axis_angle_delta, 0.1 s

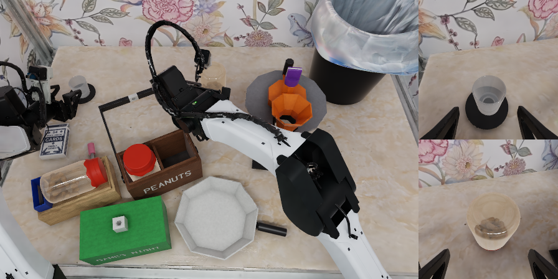R 503 34 118, 84 -18 -51, -22 -98 -2, 94. L 536 432 63, 92 -25 -31, -27 -96 0, 70. Camera 3 -1 710, 51 3 -86, 3 -100 -2

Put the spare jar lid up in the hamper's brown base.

right position: 0.5 -0.6 -0.2; rotation: -0.47 -0.22 -0.85 1.9; gripper: 9.4
left position: 0.0 0.0 0.0; rotation: -0.28 0.76 -0.59 0.1
